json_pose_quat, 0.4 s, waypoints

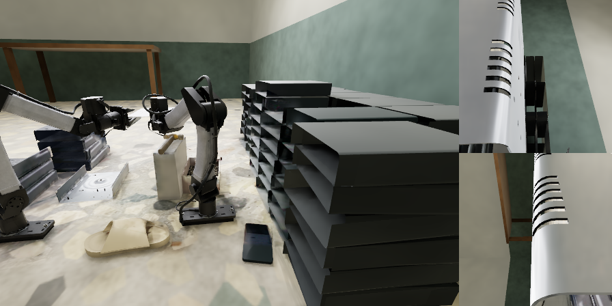R 398 -103 304, 97 23 -3, -3 -1 -100, 3. L 379 -2 317, 88 -48 3, -3 2 100, 32. Camera -682 -289 514, 92 -14 -36, -15 -99 0
{"right": {"position": [0.398, -0.103, 0.304], "rotation": [0.546, -0.565, 0.442, -0.433], "gripper": 0.003}, "left": {"position": [0.379, -0.002, 0.317], "rotation": [0.618, 0.599, 0.355, 0.365], "gripper": 0.032}}

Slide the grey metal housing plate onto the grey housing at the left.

{"right": {"position": [0.397, -0.106, 0.306], "rotation": [0.543, -0.559, 0.447, -0.440], "gripper": 0.000}, "left": {"position": [0.334, 0.062, 0.310], "rotation": [0.608, 0.600, 0.367, 0.368], "gripper": 0.033}}
